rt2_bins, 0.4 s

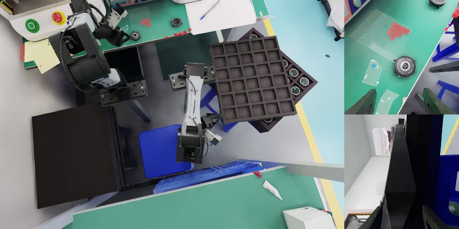R -184 -257 -117, 20 -98 -4, -7 3 -100, 55. L 249 103 66, 34 -54 -77, -83 -56 2, 65. Camera -314 -27 799, 21 -1 -98, -21 -98 -4

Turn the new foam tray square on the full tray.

0 129 128 128 128 127 130 101 128 128 128 128 128 128 72
